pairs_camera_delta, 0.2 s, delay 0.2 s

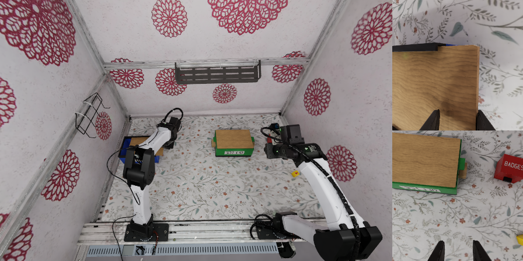R 344 90 765, -4 8 100, 100 -8 4, 30. L -209 86 970, -46 32 83, 88 30 37, 39. Camera 888, -3 -63 -77

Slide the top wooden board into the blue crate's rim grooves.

R: position x=+0 y=+0 z=+1 rotation rx=-0.1 ry=+0.0 rz=+0.0 grip=-1 | L: position x=-13 y=-2 z=+3 rotation rx=+0.7 ry=+0.2 rz=+0.3 grip=-1
